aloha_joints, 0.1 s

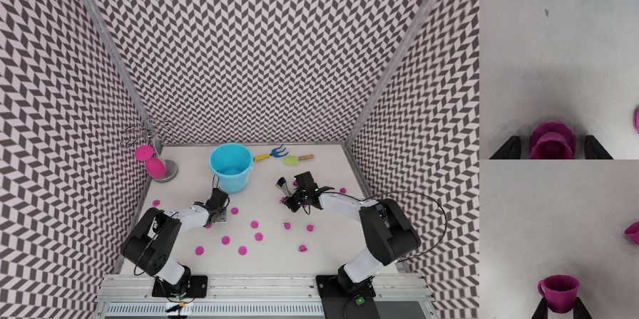R joints 21 95 50 -15 -13 -22, 335 -133 51, 36 38 -85, 73 -69 0, 22. L joints -28 90 37 -14 -12 -25, 289 191 14, 43 0 -90, 0 -100 0, 51. Camera -102 65 887, 64 2 -77, 0 -100 -2
[-0.480, 1.568, 0.644, -0.236, -0.213, -0.440, 0.55, 0.373, 1.654, 0.865, -0.265, -0.221, -0.379, 0.23]

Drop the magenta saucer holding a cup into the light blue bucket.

[-0.476, 1.579, 0.638, -0.217, -0.212, -0.437, 0.55, 0.375, 1.653, 0.864, -0.268, -0.224, -0.375, 0.16]
